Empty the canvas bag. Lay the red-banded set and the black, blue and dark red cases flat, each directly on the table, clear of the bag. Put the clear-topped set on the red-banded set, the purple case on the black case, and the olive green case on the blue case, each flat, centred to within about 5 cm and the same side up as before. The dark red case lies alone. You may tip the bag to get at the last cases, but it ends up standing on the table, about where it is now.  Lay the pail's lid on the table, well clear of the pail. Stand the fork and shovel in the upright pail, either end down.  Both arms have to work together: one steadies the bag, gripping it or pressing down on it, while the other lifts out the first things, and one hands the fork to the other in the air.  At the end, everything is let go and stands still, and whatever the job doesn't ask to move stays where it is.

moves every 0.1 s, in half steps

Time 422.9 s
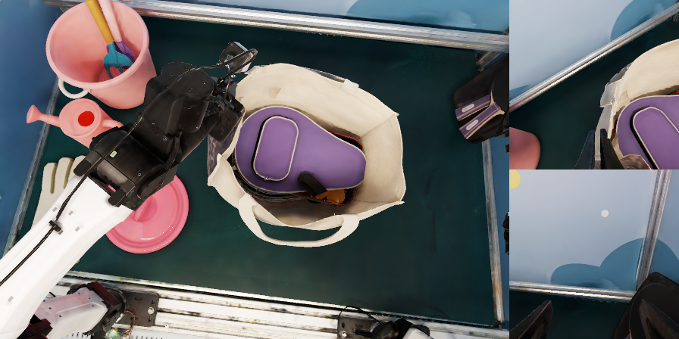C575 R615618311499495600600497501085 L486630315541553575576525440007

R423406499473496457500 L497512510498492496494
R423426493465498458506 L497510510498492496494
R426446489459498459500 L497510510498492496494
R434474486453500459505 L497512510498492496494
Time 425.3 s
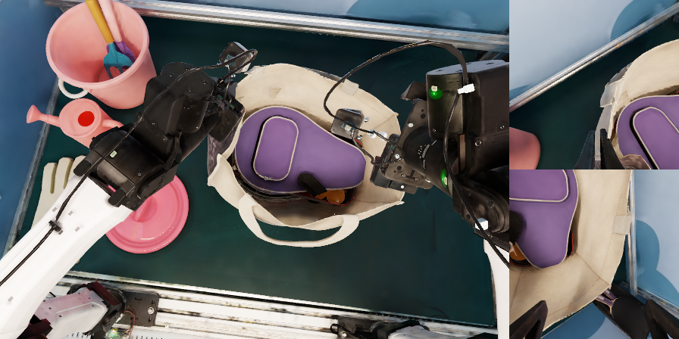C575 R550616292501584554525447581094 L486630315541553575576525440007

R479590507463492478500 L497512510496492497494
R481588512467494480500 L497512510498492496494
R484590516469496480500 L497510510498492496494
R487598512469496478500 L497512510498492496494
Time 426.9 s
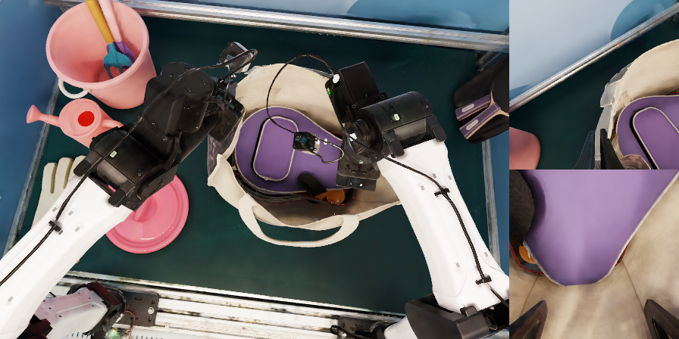C575 R548651294521596517514480597094 L486630315541553575576525440007

R504536483483496490500 L497510510498492496494
R504532483485496492500 L497512510498490496494
R506532481483496492500 L497512510498492496494
R504526485485496492500 L497510510498492496494
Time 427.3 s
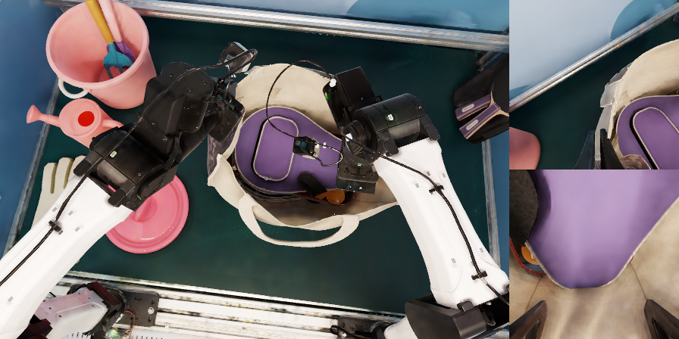C575 R549654293522597514513483598094 L486630315541553575576525440007

R501518490489496493500 L497510510498492496494
R501518490489496493500 L497510510498492496494
R501518490489496493500 L497512510498492496494
R501518490489496493500 L497512510498490496494
R501516492489496495500 L497512510498492496494
R501512492492496497500 L497512510498492496494
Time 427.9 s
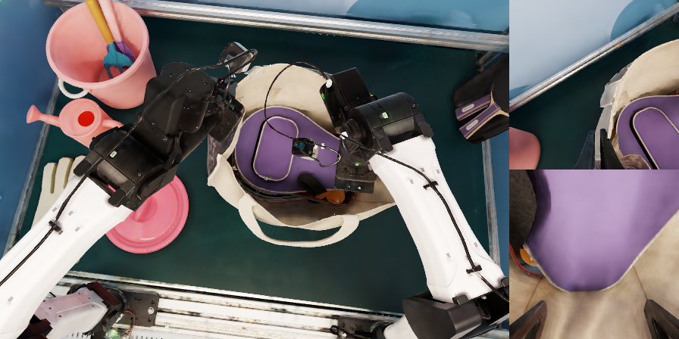C575 R549656293524597511512486598094 L486630315541553575576525440007

R501504492 L497510510498492496494
R501500494 L497512510498492496494
R500498496 L497512510498492496494
L497512510498492496494
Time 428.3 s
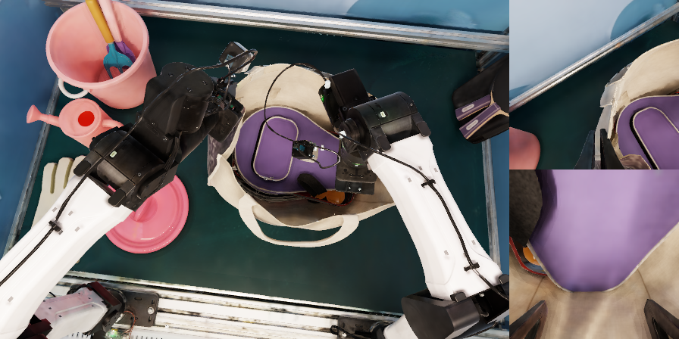C575 R549656293524597510511487599094 L486630315541553575576525440007

L497510510498492496494
L497512510498492496494
L497510510498490496494
L497512510498492496494
R504516503498500498500 L497510510498492496494
R507532507496500499500 L497512510498492496494
R507532507 L497510510498492496494
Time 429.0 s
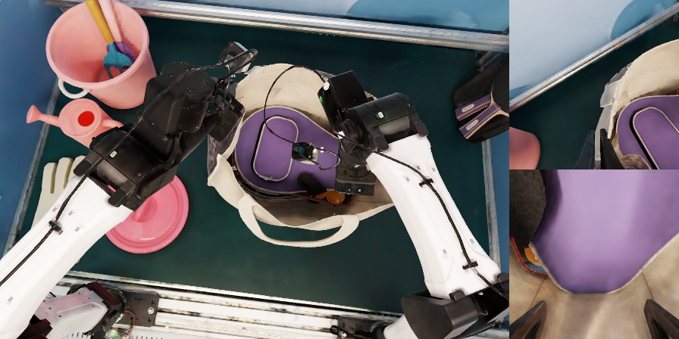C575 R549658292525597508510490599094 L486630315541553575576525440007

R505534509 L497510510498492496494
R503530512500500500500 L497512510498492496494
R505530509 L497512510498490496494
R505530511 L497512510498490496494
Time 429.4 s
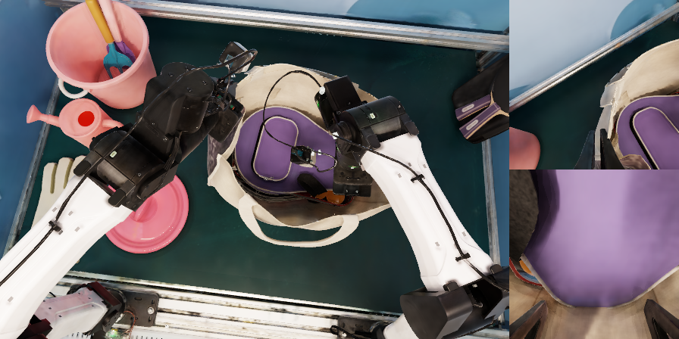C575 R549663292526596506509492599094 L486630315541553575576525440007

R505522509 L497510510498492496494
R505518511 L499510510498492496494
R505516511 L499512510496492497494
R505516509 L497510510498492496494
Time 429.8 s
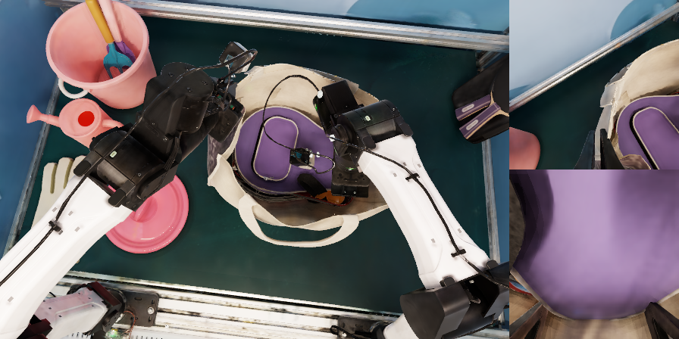C575 R549666292526596506509492599094 L486630315541553575576525440007

R503518510 L497510510498492496494
R503518510 L497510510498492496494
R501520508 L497510510498490496494
R500514504 L497512510498492496494
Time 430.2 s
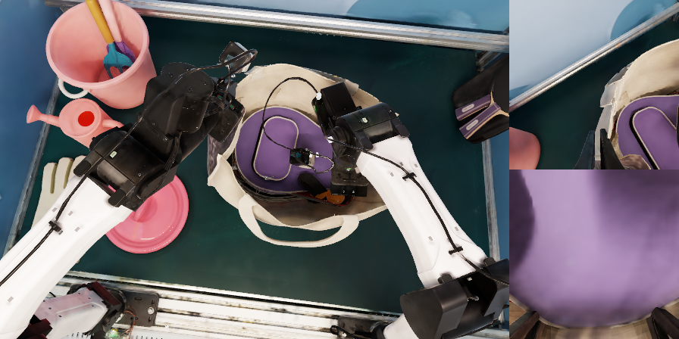C575 R550668293527596507509490599094 L486630315541553575576525440007

R500510502 L497512510498492496494
R500508502 L497512510498492496494
R500508502 L497510510498490496494
R500508502 L497510510498490496494
R500508502 L497510512498490496494
R500506502 L499510512497492494494
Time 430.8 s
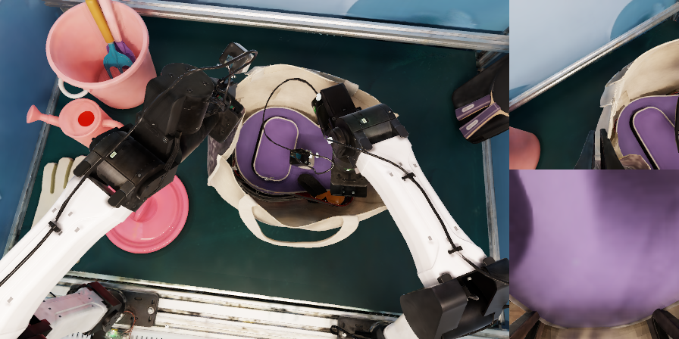C575 R550668293527596507509490599094 L486630315541553574576525440007

R500506502 L499510512497492494494
R500504502 L499510512497492494494
R500504502 L497510512498490496494
R500504502 L497510512498490496494
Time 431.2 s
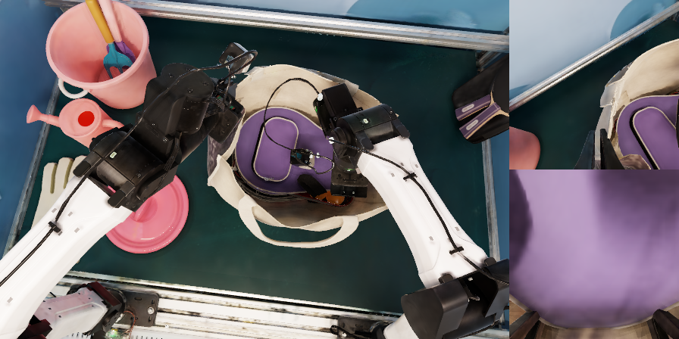C575 R550669293526596507509491599094 L486630315541553574576525440007

L497510512498490496494
L497510512497492494494
L499510512497492494494
L499510512497492494494
L497510512498490496494
L497510512498490496494
L497510512498490496494
R500502502500502500460 L497510512497492494494
R500502502500502500460 L499510512497492494494
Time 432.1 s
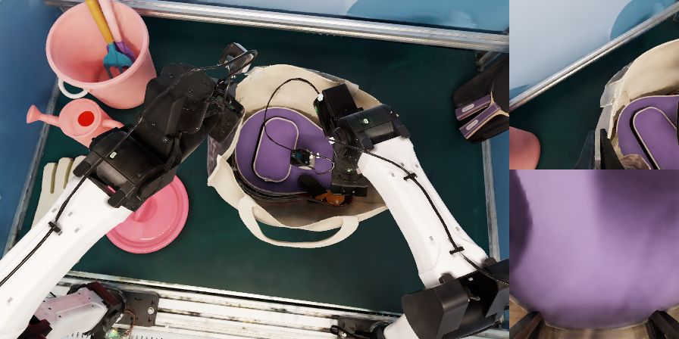C575 R550669292526596506509491599090 L486630315541553574576525440007

R500502504500500498460 L497510512497492494494
R500502504500500498460 L497510512498490496494
R500502504500502498460 L497510512498492496494
R498476502 L497510512498490496494
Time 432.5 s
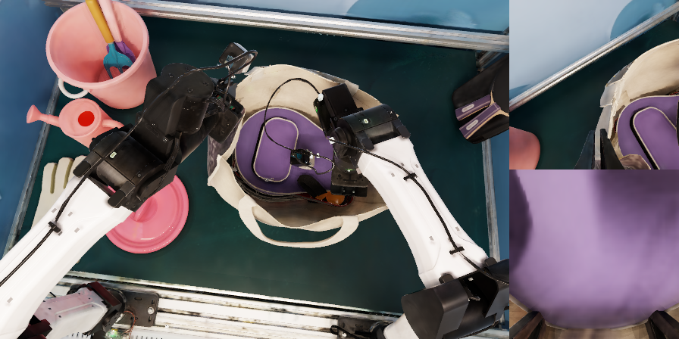C575 R550669292526596506509491599090 L486630315541553574576525440007

R494452501 L497510512497492494494
R490434503 L497510512498492496494
R492420497 L497510512498492496494
R495436491 L497510512498492496494
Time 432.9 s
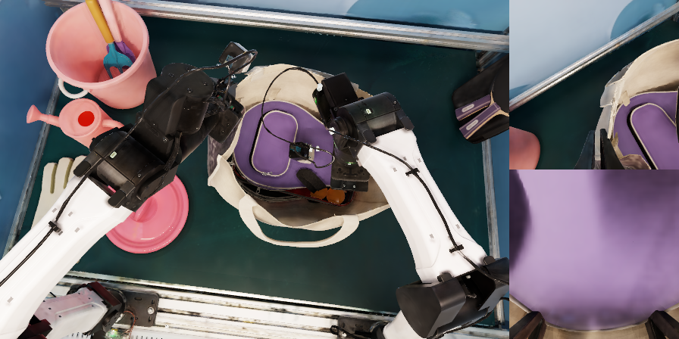C575 R548662294526596507510490599089 L486630315541553575576525441007

R497456490 L497510512498492496494
R500476484 L497510512498492496494
R498482486 L497510512498492496494
R499482492 L497510512498492496494
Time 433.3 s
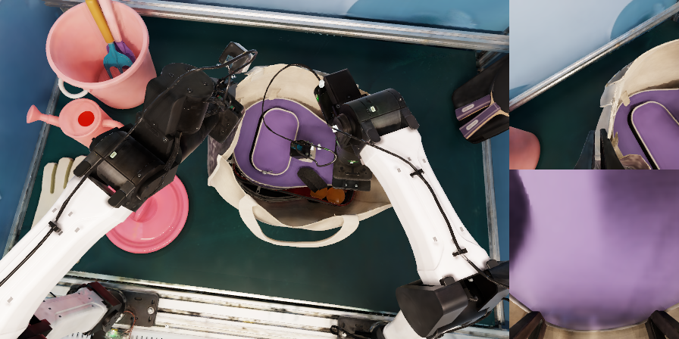C575 R549660294526596506511491599089 L486630315541553575576525441007

R497482494 L497510512498492496494
R500482496 L497510512498492496494
R500486498 L497510512498492496494
R498492498 L497510512498492496494
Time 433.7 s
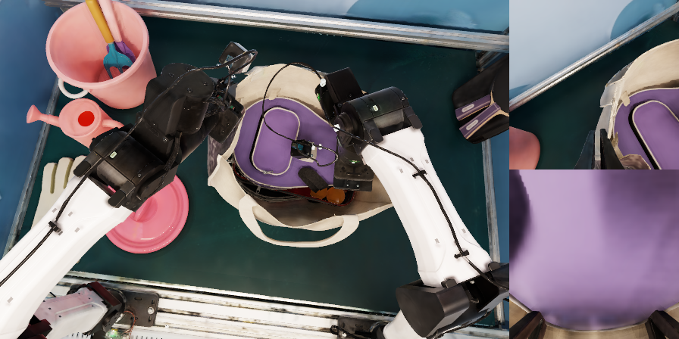C575 R549658293526596506511491599089 L486630315541553575576525441007

R498496498 L497510512498492496494
R498496500 L497510512498492496494
L497510512498492496494
L497510512498492496494
L497510512498492496494
R503474508511490491490 L497510512498492496494
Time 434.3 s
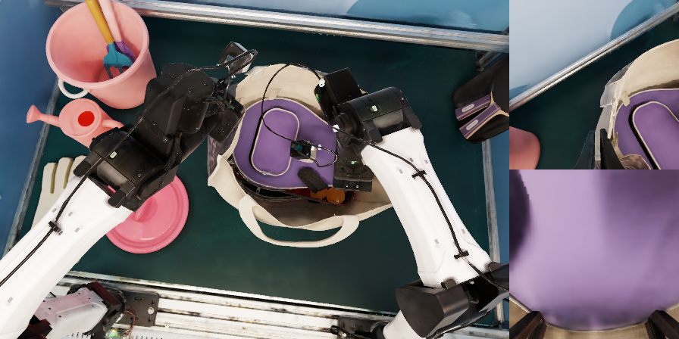C575 R548658293526596506511491599089 L486630315541553575576525441007

R504452514520480479490 L497510512498492496494
R507426523529476470490 L497510512498492496494
R512404529536474465490 L497510512498492496494
R517390526540474463490 L497510512498492496494
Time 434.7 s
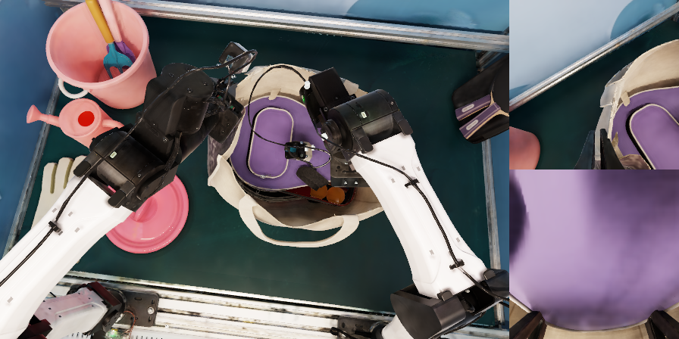C575 R547651296536591520498480598089 L486630315541553575576525441007

R520386518542476461490 L497510512498492496494
R518388512539478457490 L497510512498492496494
R513390510539478455490 L497510512498492496494
R511394509537482453490 L497510512498492496494
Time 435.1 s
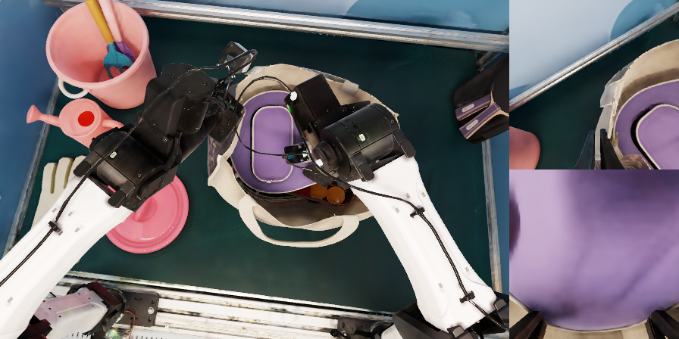C575 R547639296549578539480466592089 L486630315541553575576525441007

R512396503536484451490 L497510512498492496494
R514392498541490453490 L497510512498492496494
R515388490545492454490 L497510512498492496494
R515376478551496459490 L497510512498492496494
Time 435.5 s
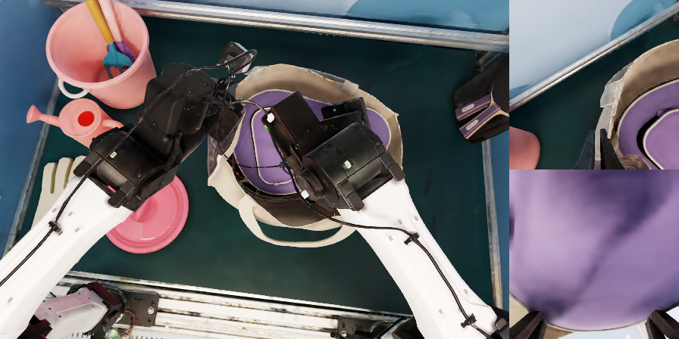C575 R545628295559560555465458584089 L486630315541553575576525441007

R518370468554496461490 L497510512498492496494
R532356464555500475490 L497510512498492496494
R545344460555502487490 L497510512498492496494
R563348474543502503490 L497510512498492496494
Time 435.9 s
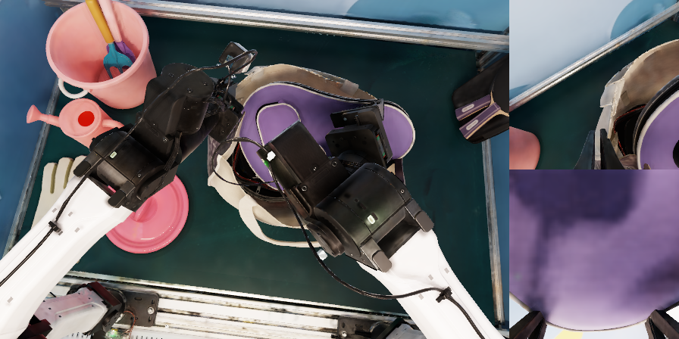C575 R547611289561541568457445572089 L486630315541553575577525441007

R571354485530502512490 L497510512498492496494
R579378500518502518490 L497510512498492496494
R580410510506500519490 L497510512498492496494
R572448515498494518490 L497510512498492496494
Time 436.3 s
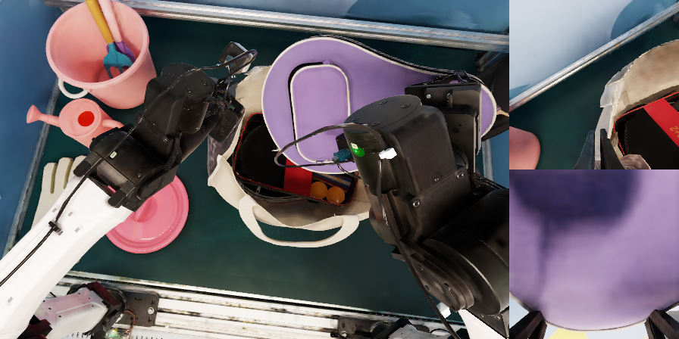C575 R561590288558539572466432565089 L486630315541553575577525441007

R565464520496492521490 L497510512498492496494
R561478521501492526490 L497510512498492496494
R561478521508494531490 L497510512498492496494
R564492514508498535490 L497510512498492496494
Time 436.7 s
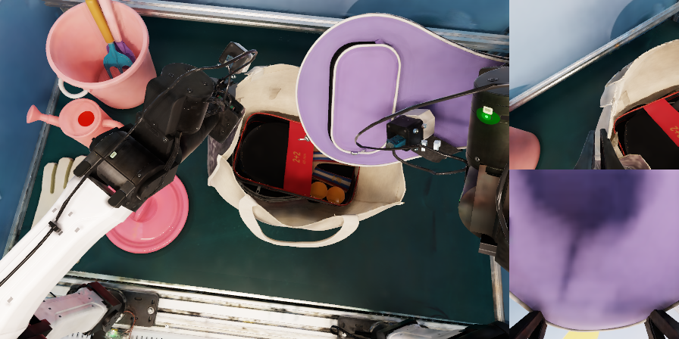C575 R572587288554547570475430567089 L486630315541553575577525441007

R565492508515500538490 L497510512498492496494
R566492498519506540490 L497510512498492496494
R565488488523508539490 L497510512498492496494
R562488482527510539490 L497510512498492496494
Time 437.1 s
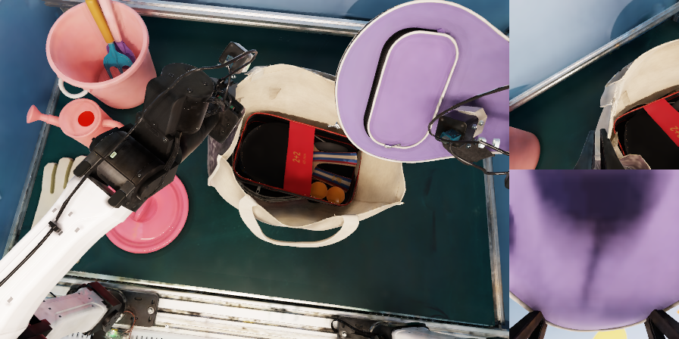C575 R587589285550556566495426567089 L486630315541553575577525441007

R562492482527512537490 L497510512498492496494
R560498481524512533490 L497510512498492496494
R561500484526512529490 L497510512498492496494
R558508483521510526490 L497510512498492496494
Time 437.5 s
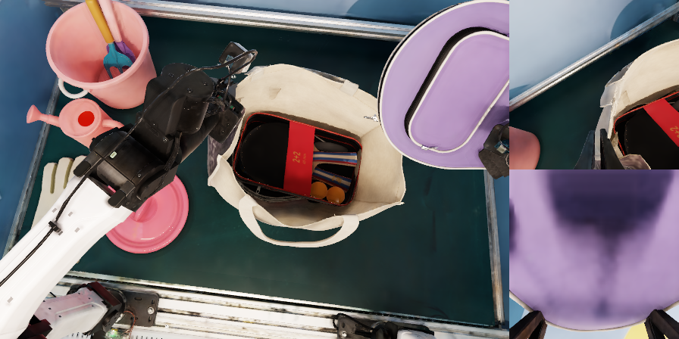C575 R599593278548562562514425565089 L486630315541553575577525441007

R558510481521510524490 L497510512498492496494
R554508481521508520490 L497510512498492496494
R554512479520506516490 L497510512498492496494
R552518480518504512490 L497510512498492496494
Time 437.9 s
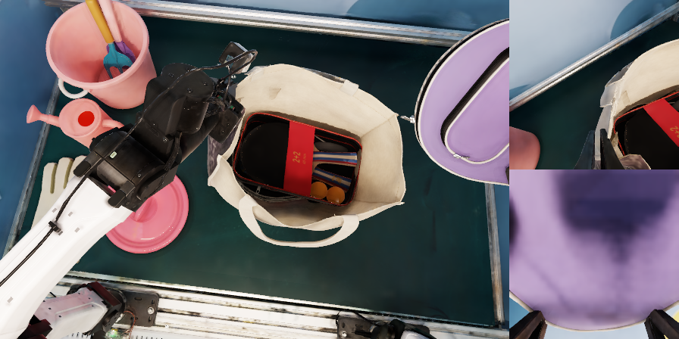C575 R609599271546568557530427562089 L486630315541553575577525441007

R550520478515504510490 L497510512498492496494
R548522478513502506490 L497510512498492496494
R546526478511502505490 L497510512498492496494
R543534477506502503490 L497510512498492496494
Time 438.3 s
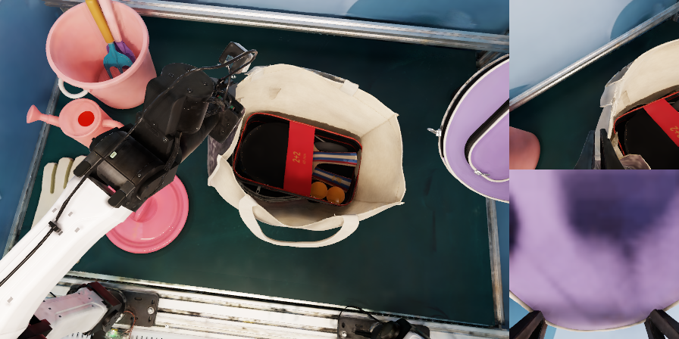C575 R617607263544572553540431560089 L486630315541553575577525441007

R539538475504502501490 L497510512498492496494
R533542474504500500490 L497510512498492496494
R531546472502500498490 L497510512498492496494
R525548471500500496490 L497510512498492496494
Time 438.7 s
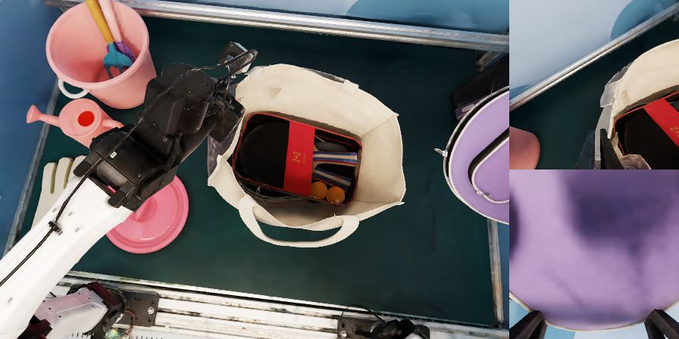C575 R621617255542578547547437562089 L486630315541553575577525441007

R523550473497500494490 L497510512498492496494
R519554472493500495490 L497510512498492496494
R516558470493500495490 L497510512498492496494
R514560468491500495490 L497510512498492496494
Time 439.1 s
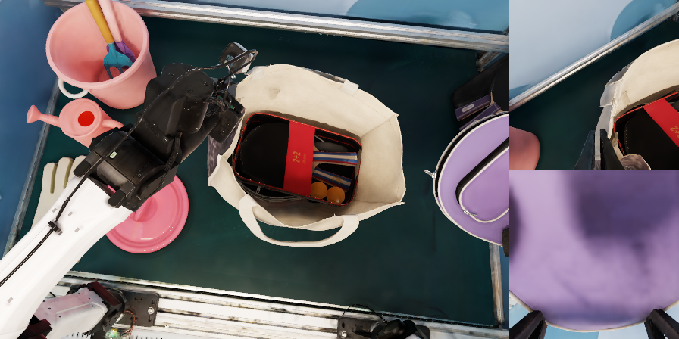C575 R621628249540582540550444566088 L486630315541553575577525441007

R512562466489500495490 L497510512498492496494
R510562467487500496490 L497510512498492496494
R510564465487500496490 L497510512498492496494
R510568465485502496490 L497510512498492496494
